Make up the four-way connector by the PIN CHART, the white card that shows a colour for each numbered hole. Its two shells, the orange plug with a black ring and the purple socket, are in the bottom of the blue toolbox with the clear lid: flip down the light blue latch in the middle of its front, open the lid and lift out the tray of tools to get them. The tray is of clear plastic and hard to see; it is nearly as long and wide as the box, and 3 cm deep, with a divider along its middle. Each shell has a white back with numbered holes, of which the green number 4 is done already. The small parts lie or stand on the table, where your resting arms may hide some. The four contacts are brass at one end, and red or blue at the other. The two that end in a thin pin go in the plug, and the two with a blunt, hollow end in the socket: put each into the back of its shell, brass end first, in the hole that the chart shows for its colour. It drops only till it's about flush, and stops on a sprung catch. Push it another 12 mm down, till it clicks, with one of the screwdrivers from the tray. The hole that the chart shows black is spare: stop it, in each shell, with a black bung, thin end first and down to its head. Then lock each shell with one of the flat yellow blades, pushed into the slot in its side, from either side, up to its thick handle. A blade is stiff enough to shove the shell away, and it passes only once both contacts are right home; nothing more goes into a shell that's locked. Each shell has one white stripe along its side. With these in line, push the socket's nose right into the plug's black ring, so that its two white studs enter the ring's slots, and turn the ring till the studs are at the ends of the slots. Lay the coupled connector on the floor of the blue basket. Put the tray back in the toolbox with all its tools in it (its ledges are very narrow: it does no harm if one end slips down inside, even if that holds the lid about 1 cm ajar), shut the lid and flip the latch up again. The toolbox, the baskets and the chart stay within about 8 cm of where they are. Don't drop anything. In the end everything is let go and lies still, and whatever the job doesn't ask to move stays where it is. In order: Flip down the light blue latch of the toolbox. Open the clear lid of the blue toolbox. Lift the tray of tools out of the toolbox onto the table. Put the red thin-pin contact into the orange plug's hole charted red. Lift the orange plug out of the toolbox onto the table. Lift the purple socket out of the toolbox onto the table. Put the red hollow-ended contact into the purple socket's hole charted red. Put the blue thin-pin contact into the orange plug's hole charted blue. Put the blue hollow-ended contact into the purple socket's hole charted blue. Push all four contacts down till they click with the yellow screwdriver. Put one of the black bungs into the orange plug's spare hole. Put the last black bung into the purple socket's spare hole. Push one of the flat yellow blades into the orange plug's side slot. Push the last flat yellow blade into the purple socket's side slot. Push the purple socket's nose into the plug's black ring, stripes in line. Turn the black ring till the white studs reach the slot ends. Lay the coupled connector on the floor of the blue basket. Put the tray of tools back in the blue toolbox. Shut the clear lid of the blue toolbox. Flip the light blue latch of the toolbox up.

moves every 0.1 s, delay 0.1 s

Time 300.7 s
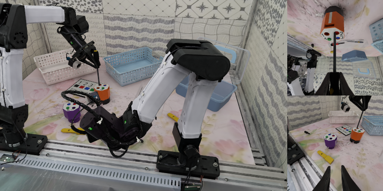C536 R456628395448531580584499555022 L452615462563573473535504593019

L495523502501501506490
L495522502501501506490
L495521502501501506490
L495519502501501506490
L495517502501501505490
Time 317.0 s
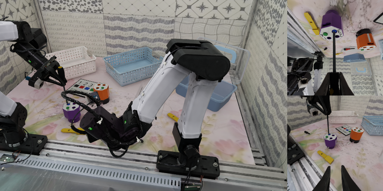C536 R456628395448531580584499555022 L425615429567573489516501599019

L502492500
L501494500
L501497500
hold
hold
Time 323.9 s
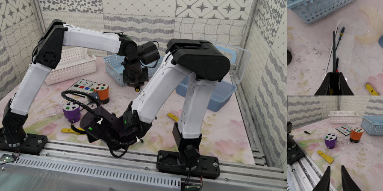C536 R456628395448531580584499555022 L496637454509588546600491499019

L534506505517509503490
L532505505516509503490
L528504504514508502490
L525502505513506501490
L521500505512505500490
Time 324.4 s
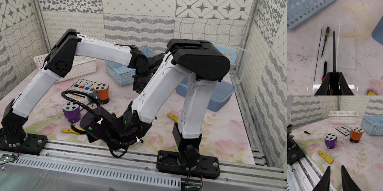C536 R456628395448531580584499555022 L506644453510582556599499484019

L520498505511504499490
L518498504509503499490
L518498503509503499490
L517498503508503499490
L516499502508503499490
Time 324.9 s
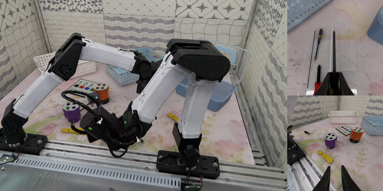C536 R456628395448531580584499555022 L510646454511579560598501480019

L516499502508502499490
L514496502507501499490
L512494502507501498490
L509493503506500498490
L507493503506500498490
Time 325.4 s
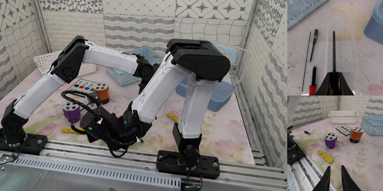C536 R456628395448531580584499555022 L512647454512578561597502478019

L507494503505500498490
L507494502505500499490
L506495502504500499490
L505496501503500499490
L503499501
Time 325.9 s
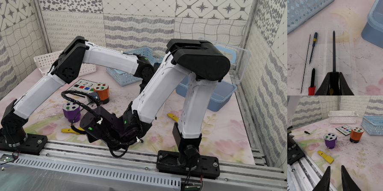C536 R456628395448531580584499555022 L513646454513576564597502477019

hold
hold
hold
hold
hold
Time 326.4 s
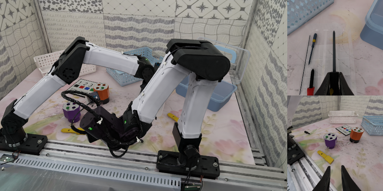C536 R456628395448531580584499555022 L514646454513575565597502478019

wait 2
L502508499
L505514498
L506517498
L504517498
L503514497
L502510498
L501511497
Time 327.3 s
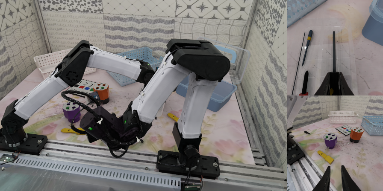C536 R456628395448531580584499555022 L516651455513575565597502477019

L499512497
L497516497
L496518496
L495518496
L495515496
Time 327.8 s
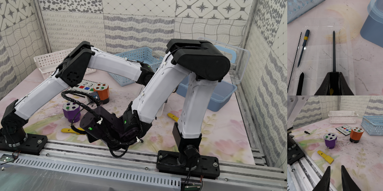C536 R456628395448531580584499555022 L516653455514574566597501477019

L496512497
L496509497
L496509497
L496509497
L495509496
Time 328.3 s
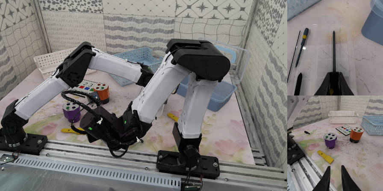C536 R456628395448531580584499555022 L516654455515574566597501477019

L496508497
L497505497
L499502499
hold
hold
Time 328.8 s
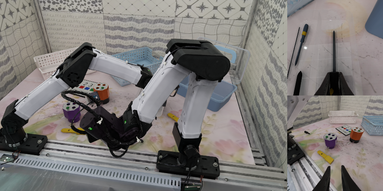C536 R456628395448531580584499555022 L515656454513575565597503477019

hold
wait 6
L500499500500500500514
L500499500500500500510
L500499500500500500508
hold
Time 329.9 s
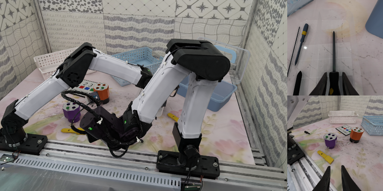C536 R456628395448531580584499555022 L515656454513575565597503477029

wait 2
L500487500
L500474500
L500462500
L501451501
L488450509497497498500
L474450515494493498500
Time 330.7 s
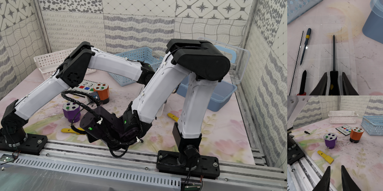C536 R456628395448531580584499555022 L515651454512575565597504478029

L463458521491491498513
L457467526490490497513
L454478526489490498507
L466488515490493499500
L469489510490494498500
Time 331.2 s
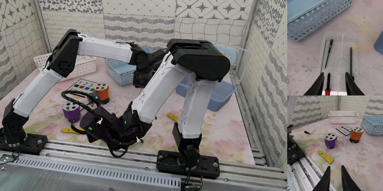C536 R456628395448531580584499555022 L501640464505581559600501491041

L467489510490493497500
L460486511489492497500
L469483510491493496500
L467483512492492495500
L464486510491492496500
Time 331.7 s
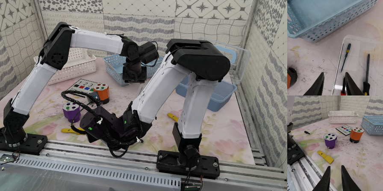C536 R456628395448531580584499555022 L489638470501586552600499501041

L458488509489492496500
L468487507491494496500
L466486507491493495500
L464487504491492495500
L457489504490490495500
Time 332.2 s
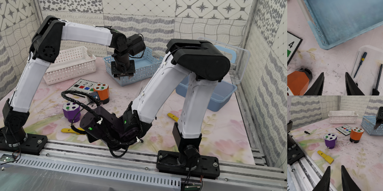C536 R456628395448531580584499555022 L475637474498590543599497512041

L467489502492492495500
L465489502492492495500
L464490499491492495500
L457491498490490494500
L467490498492492494500
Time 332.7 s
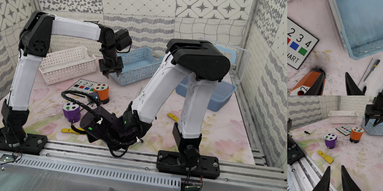C536 R456628395448531580584499555022 L462636477496593535597495524041

L465490497492491494500
L465492494491491494500
L458494492490490494500
L466493492492492494500
L465492491492491494500
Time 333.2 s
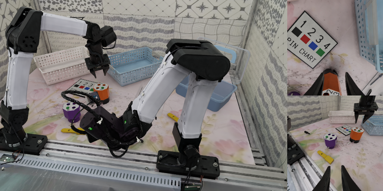C536 R456628395448531580584499555022 L445636478496597526592493539041

L465493489492490493500
L460495487491489493500
L468495488492491494500
L468495487492491493500
L467496484492490492500
